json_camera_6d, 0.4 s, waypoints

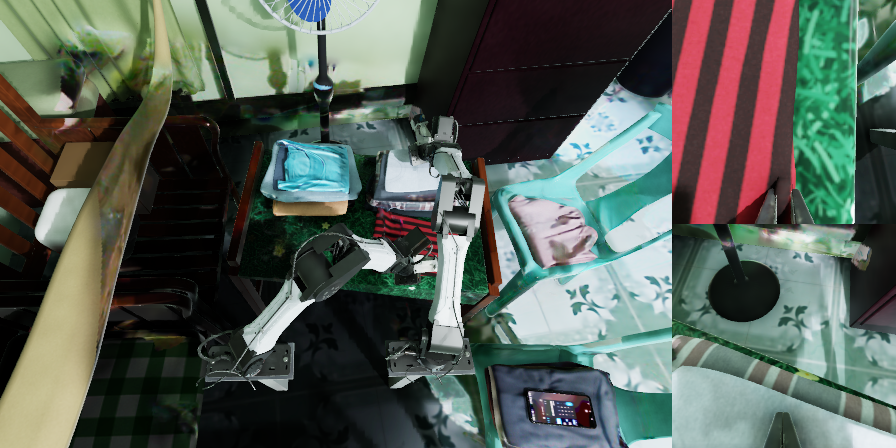R 264 -243 1205, -19 -22 96, 96 -26 13, 0. L 235 144 1075, 49 32 81, -3 94 -35, 9. Camera 1029, 0 -48 -88
{"right": {"position": [0.264, -0.243, 1.205], "rotation": [-0.220, -0.941, -0.258, 0.957, -0.260, 0.129], "gripper": 0.000}, "left": {"position": [0.235, 0.144, 1.075], "rotation": [0.874, -0.140, -0.466, -0.034, 0.938, -0.345], "gripper": 0.009}}

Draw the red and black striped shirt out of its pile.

{"right": {"position": [0.264, -0.219, 1.215], "rotation": [-0.215, -0.961, -0.176, 0.959, -0.241, 0.147], "gripper": 0.000}, "left": {"position": [0.244, 0.155, 1.052], "rotation": [0.847, -0.233, -0.477, 0.031, 0.919, -0.394], "gripper": 0.000}}
